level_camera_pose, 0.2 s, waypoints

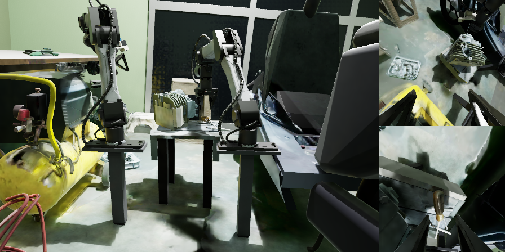R 80 256 1374, 1 100 -3, 95 0 31, 47. L -304 81 1315, 57 76 32, 68 -21 -70, 92. Camera 328, 0 25 97, 100 0 0
R520564593501600497595500531047 L424520579557576532568479430092

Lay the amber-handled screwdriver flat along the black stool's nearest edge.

R519569592504599490594500534046 L421519578551579535571484432093
